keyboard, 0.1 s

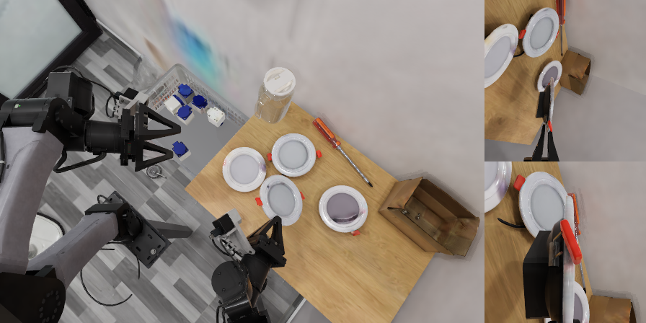R 70 591 27, 44 37 81, 47 -87 14, 9. L -143 501 179, 92 39 6, 36 -90 26, 86. Camera 715, 0 96 27, 100 0 0

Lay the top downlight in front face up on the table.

R> f12 s1 k2 l4 x9
